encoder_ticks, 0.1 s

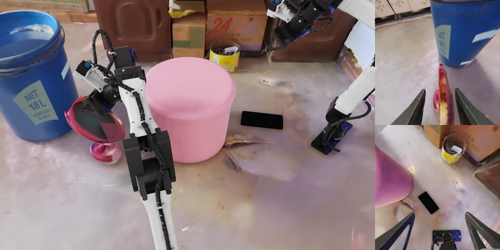R joints 15 77 98 -83 9 15, 275 -350 305, 48 -2 -88, -3 -100 1, 94. L joints -28 128 130 -55 -49 -39, 535 259 247, 71 48 -52, 51 -85 -9, 53. Camera -153 517 865, 49 -48 -73, -70 -71 0
2223,2921,3158,1102,2145,2213,94,1731,3506,3531,1426,1492,1607,53

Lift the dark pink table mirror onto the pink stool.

2223,2921,3158,1102,2145,2213,94,1735,3522,3529,1442,1515,1609,52
